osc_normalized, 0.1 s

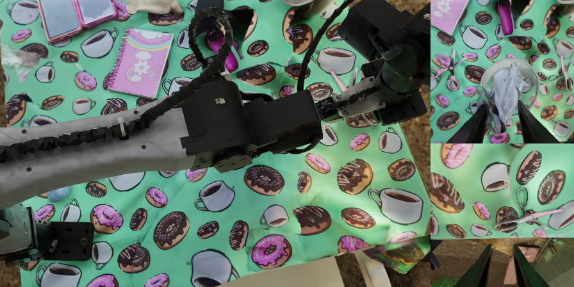R 236 -212 67, 5 -9 -100, 96 26 2, 35. L 178 29 119, 38 1 -92, 28 -95 10, 48. Camera -7 -2 694, 27 11 -96, 3 -99 -11

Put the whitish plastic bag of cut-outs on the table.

[-0.002, 0.012, 0.004, -0.019, -0.016, 0.107, 0.06, 0.000, 0.000, 0.000, 0.000, 0.000, 0.000, -0.01]
